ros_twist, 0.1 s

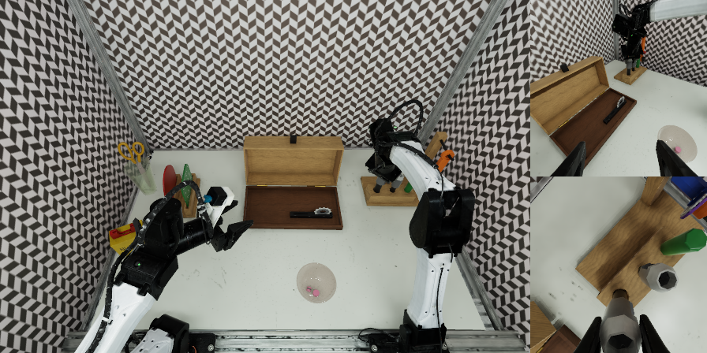R 486 -330 139, 29 -32 -90, -73 -68 1, 33. L 236 125 305, 56 -79 -26, -82 -58 -1, 64. Camera -119 57 879, 63 1 -77, 0 -100 -2

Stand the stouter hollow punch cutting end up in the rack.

right_twist: {linear: {x: -0.011, y: -0.003, z: -0.052}, angular: {x: -0.01, y: 0.05, z: -0.02}}
right_gripper: {position: 0.000}
left_twist: {linear: {x: 0.000, y: 0.000, z: 0.000}, angular: {x: 0.00, y: 0.00, z: 0.00}}
left_gripper: {position: 0.065}
